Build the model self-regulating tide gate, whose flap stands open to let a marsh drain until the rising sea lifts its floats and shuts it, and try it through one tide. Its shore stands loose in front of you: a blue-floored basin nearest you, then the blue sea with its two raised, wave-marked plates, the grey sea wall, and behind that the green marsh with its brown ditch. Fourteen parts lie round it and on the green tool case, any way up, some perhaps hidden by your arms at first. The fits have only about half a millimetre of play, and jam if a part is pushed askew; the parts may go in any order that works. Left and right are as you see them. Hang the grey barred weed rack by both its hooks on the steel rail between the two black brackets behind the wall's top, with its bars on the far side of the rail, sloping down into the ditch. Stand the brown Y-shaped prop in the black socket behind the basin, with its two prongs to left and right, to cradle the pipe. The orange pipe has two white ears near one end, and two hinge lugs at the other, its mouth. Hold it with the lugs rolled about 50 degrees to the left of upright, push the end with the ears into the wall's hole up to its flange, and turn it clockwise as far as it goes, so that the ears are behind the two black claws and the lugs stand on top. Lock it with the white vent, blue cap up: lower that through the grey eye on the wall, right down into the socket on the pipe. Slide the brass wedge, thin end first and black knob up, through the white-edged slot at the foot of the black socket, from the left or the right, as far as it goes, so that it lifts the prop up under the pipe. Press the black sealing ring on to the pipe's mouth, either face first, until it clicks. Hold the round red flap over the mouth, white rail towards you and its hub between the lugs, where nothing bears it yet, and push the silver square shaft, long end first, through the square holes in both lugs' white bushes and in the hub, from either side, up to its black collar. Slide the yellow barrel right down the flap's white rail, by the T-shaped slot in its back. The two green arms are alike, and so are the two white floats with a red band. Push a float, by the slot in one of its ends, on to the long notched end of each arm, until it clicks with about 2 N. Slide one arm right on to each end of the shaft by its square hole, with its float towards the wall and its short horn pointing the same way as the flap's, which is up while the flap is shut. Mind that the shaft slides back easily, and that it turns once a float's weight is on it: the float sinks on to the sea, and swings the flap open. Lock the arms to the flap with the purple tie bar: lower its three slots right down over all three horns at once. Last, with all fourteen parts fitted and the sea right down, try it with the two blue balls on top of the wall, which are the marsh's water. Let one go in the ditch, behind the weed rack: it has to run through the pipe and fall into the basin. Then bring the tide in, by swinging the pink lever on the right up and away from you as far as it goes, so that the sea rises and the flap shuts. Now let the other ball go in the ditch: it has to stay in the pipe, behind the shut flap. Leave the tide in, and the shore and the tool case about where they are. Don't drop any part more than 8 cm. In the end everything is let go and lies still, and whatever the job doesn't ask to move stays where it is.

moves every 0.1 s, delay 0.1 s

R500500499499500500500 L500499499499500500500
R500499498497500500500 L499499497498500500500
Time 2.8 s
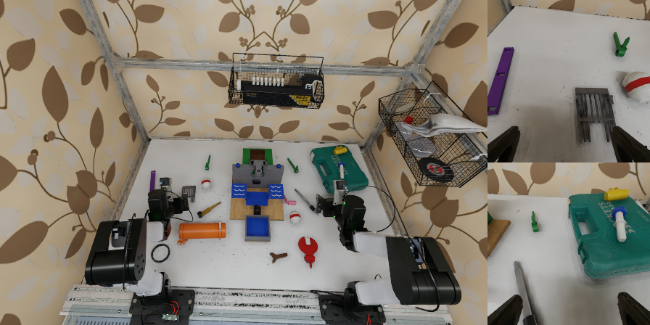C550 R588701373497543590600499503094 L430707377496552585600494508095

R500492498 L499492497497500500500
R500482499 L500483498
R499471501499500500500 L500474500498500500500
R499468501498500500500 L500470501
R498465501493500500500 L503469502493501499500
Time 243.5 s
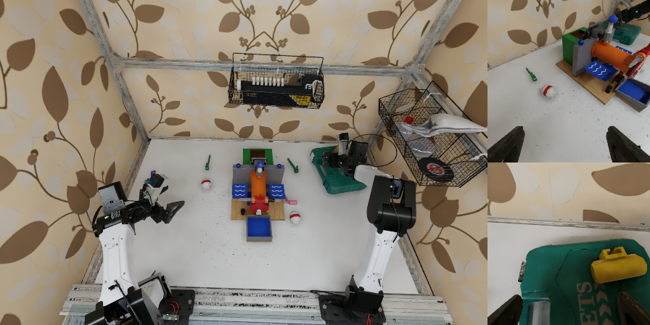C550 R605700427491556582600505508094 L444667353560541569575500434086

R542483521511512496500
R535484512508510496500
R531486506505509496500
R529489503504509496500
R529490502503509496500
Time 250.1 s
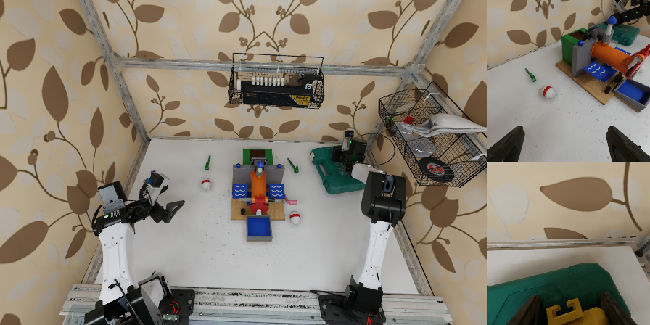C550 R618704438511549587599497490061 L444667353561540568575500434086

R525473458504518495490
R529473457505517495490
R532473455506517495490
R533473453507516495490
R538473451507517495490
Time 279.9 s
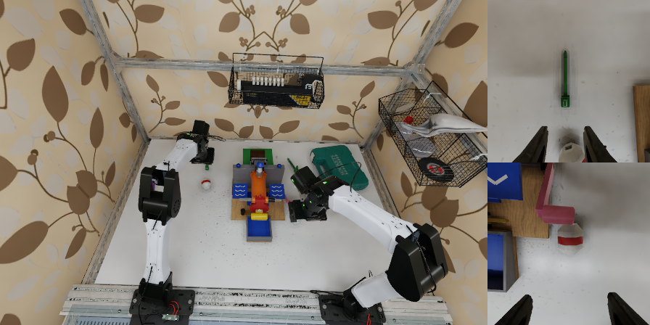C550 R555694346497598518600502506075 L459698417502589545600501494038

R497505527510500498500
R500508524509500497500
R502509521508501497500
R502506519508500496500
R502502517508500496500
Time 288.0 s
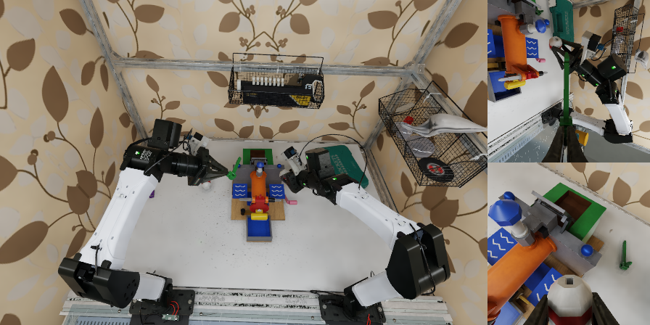C550 R541674380456563563579494561040 L489633351585548521549413502005

R479435528540483506490 L511475469496509486495
R478432525545481505490 L511477475497509487495
R477431522548480504490 L511479479498508489495
R476432515552478502490 L510482485500507491495
R475431509556477500490 L510484491501506492495
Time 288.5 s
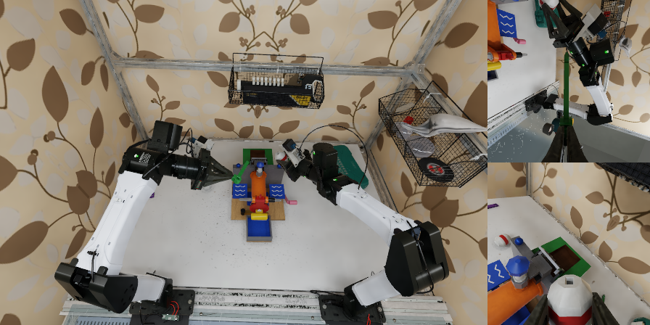C550 R535659389440533573566469568040 L492628344591539510539408506005

R475431499559477498490 L508486496503505493495
R475433491561477497490 L506488499503504494495
R475438478561478497490 L504488498504503495495
R475444470561478496490 L503487496505503496495
R475451457560479496490 L502486494506503496495
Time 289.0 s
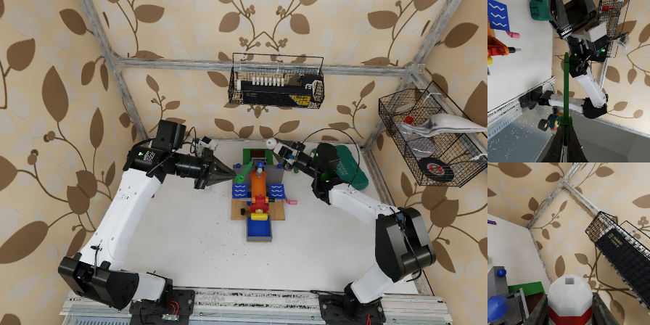C550 R526646391422496562546429553040 L494628345593537507536407509005

R473456449559479497490 L502486494506503496495
R473462440551480499490 L502486493505503496495
R471467434543481500490 L502486494505503496495
R477471440531485501490 L502487494505502497495
R484474451523489502490 L501491495505502497495
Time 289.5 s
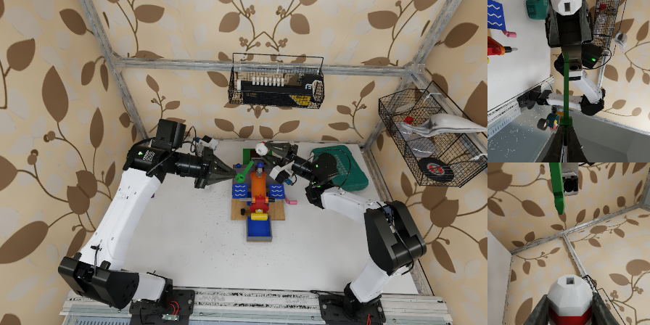C550 R516638376408475532531407518040 L495626345594535506534406507005

R494473468516494503490 L500494496504501498495
R500473478512497504490 L499496497
R502476484510498504490
R502479487508499504490 L500503500
R502480488507499504490 L500504501
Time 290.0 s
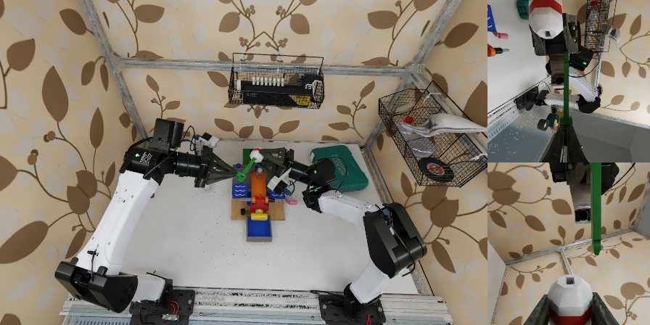C550 R513636369406473522530405510040 L495623343595532506532405502005

R502481489506499503490 L500504501
R501483490505499503490 L499503501
R500488492504499502490 L499503501
R499494496 L500502501
hold
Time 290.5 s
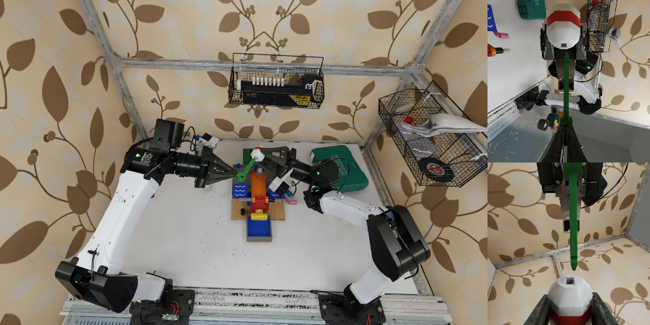C550 R513631366407469520532405504040 L495624343595532506532405503005

hold
R500501502
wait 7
R499501501
R498501500498501499490
R497499498
R497497495499500499490
R498495495
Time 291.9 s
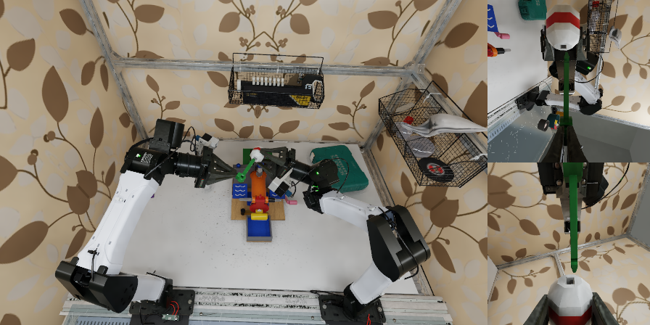C550 R512632366407470520531405506040 L495624343594532506532405503005

R500494496
R500494497
R500495497
R500495497
R500494497
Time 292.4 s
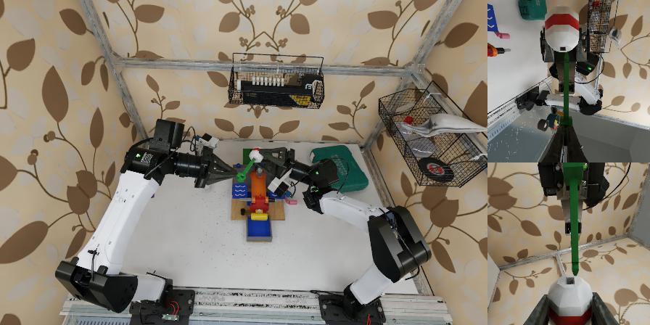C550 R512631366406471519531405507040 L495624343594532506532405503005

R501495497
R501497499
hold
R500501502
R500501502
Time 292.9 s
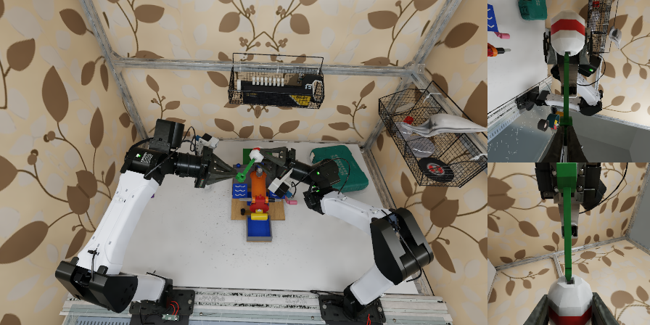C550 R512630365406470519531405505040 L495624343594532506532405503005

hold
hold
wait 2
R499501499
hold
R498501497
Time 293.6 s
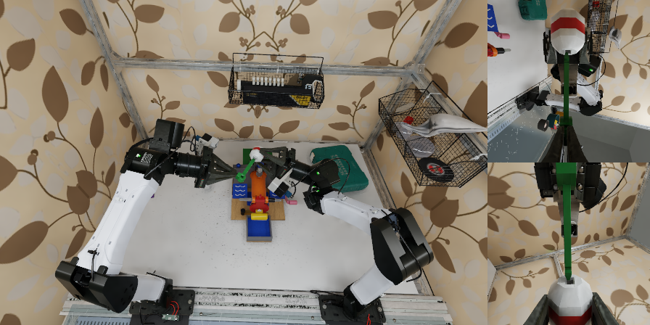C550 R512630365407470520532405505040 L495624343594532506532405503005

R498501496
R498501495
R499500494
R499500494
R499501494
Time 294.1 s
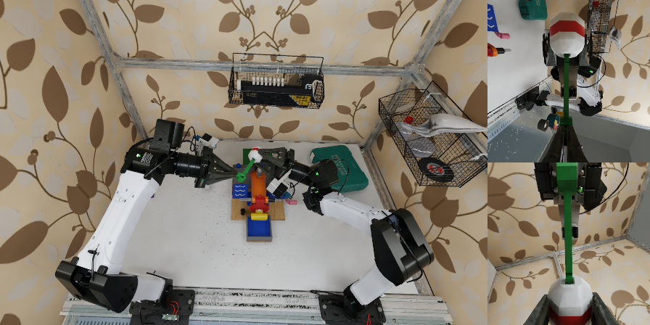C550 R511630364407470520532405505040 L495624343594532506532405503005

R499501495
R499501495
R499501496
R499501495
R499501495
R499500496
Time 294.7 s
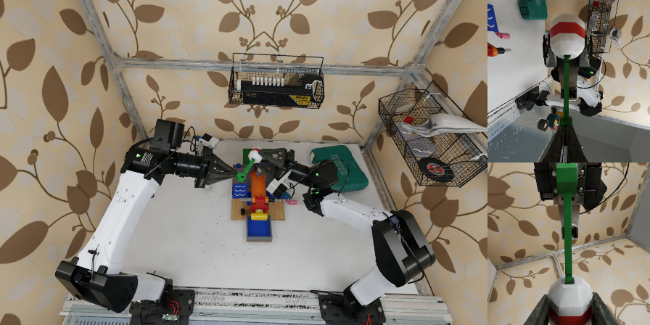C550 R511630363407470521532405505040 L495624343594533506532405503005

R499500498
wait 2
R500500499
R500500498
R499500496
R498499495
R498499494
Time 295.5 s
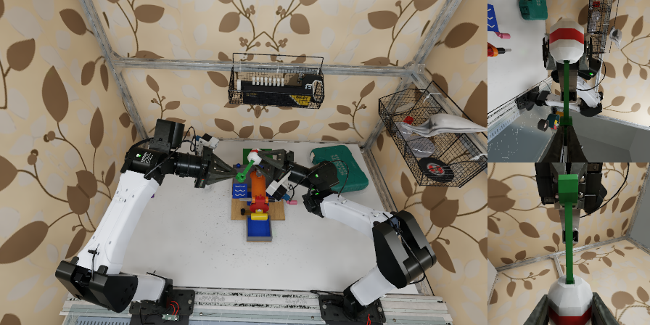C550 R510630362407470519531405505040 L495624344594533506532405503005

R499499495
R499499495
R498499494
R497498493
R497498493
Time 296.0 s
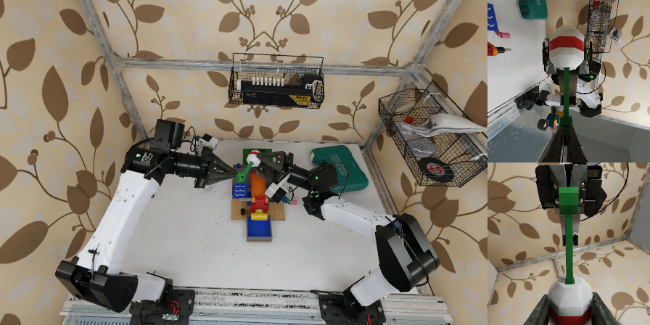C550 R510629360407470520531405505040 L495624343594533506532405503005

R498499495
R500499498
hold
hold
hold
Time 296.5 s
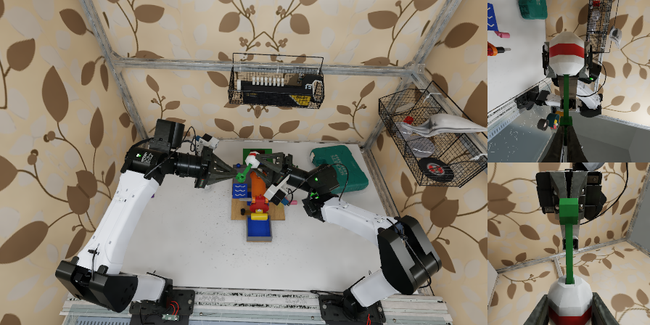C550 R509629358407470520531405505040 L495624343594532506532405503005

hold
R500500499500500500514
R500500499500500500505
R500500500500500500515
R500502502500500500507
R502503503500500500506
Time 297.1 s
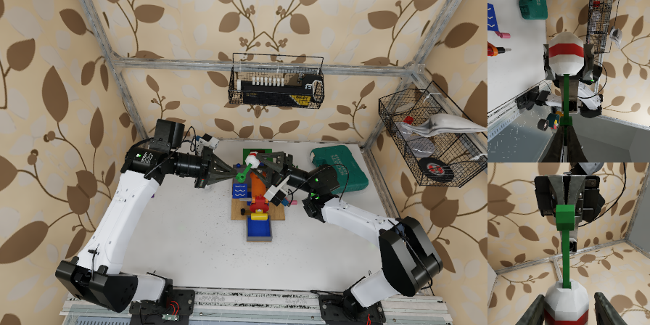C550 R509628357407470519532405505052 L495624343594533506533406503005

R504503503
R510505501
R515508499
R524508500497500499500
R530505502496501498500
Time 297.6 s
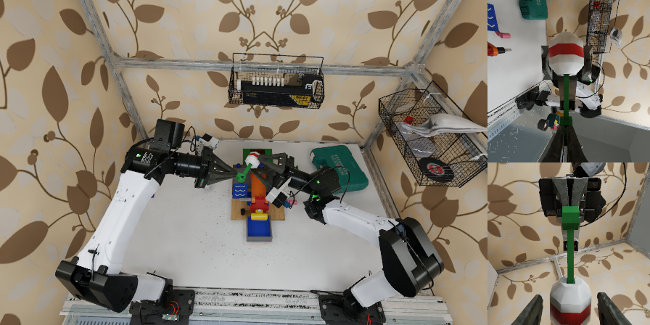C550 R511630357407470519531405504055 L495624343594533506533406503005

R535499505492504497500 L496507506500495507495
R537496508488506496500 L493514513499490514495
R542502510480508493500 L489532522501484526495
R546511512472509491500 L487548528502481536495
R549529510462510490500 L485566528504481545495
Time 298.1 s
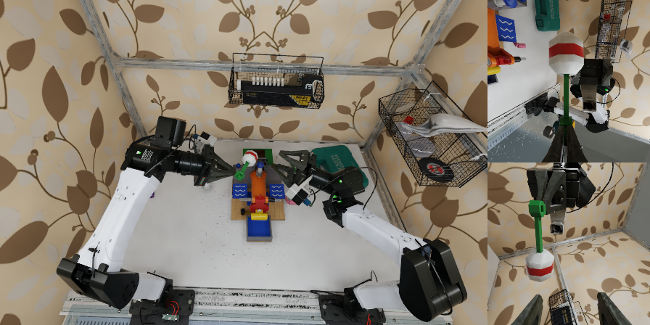C550 R527625357408473530530405506055 L494628347588545515545411506005

R550542507455511491500 L481576529507482550495
R550557501448511493500 L478576525510485551495
R549565497444511496500 L475575523511488550495
R547571490441511500500 L476565520511491545495
R545573485440511503500 L477554518512493539495
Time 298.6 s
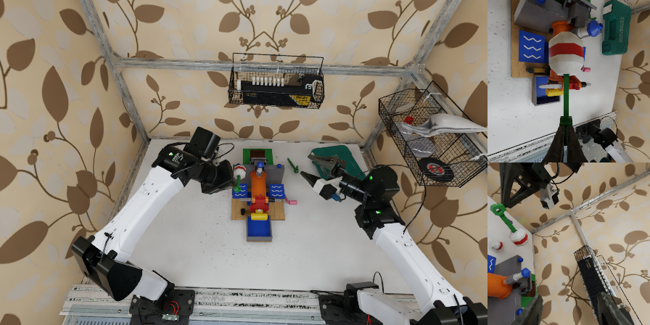C550 R549633357416498554528413541055 L493653353549582529584447509005

R542570480440512508500 L480540517512496532495
R539566476441513511500 L483531515512497528496
R536557475446514515500 L487525514512498525496
R534548475451515517500 L489525512511499524496
R534537480459516518500 L492523509510500522496
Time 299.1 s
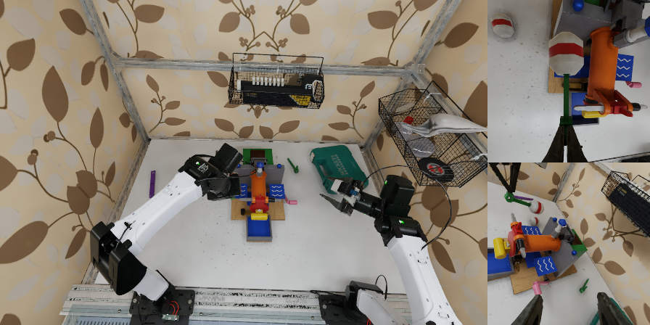C550 R568654351429529564548454575055 L491667356519590540597477506005

R533529484465516519500 L494521509509501520496
R536523492473517518500 L499517507508502517496
R540519498478518517500 L501514505507503514496
R534513501485515514500 L501511504505502511496
R526508501490511512500 L499509503504501509496
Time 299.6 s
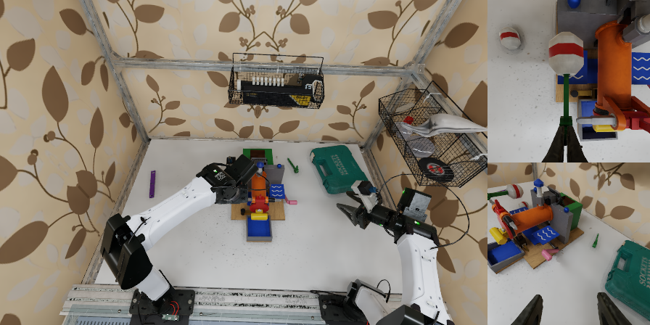C550 R585666348442542570573489567055 L494673357507588547600492500005

R512502500495505509500 L495507503503500508496
R504499499497501508500 L493505503502500507496
R498497499498499507500 L492504502502500507496
R497497499498499507500 L492504502502500506496
R498497499498499507500 L492504502502499506496
R498497499498499507500 L492504502501499506496
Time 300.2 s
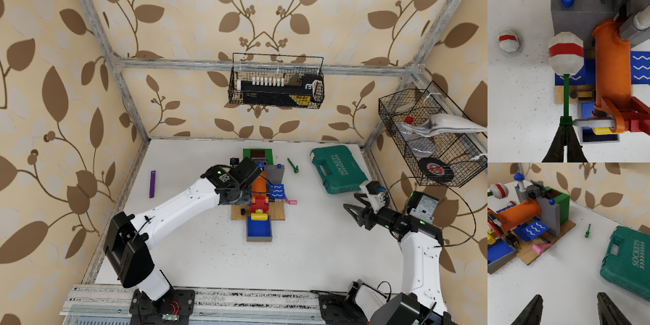C550 R590668348446543572579495562055 L495674357505588548600495499005

R498497499498499506500 L493505501501499505496
R499496500499499504500 L495505500500500504496
R499496500 L496503499500500503496
R500498500 L498501499
hold
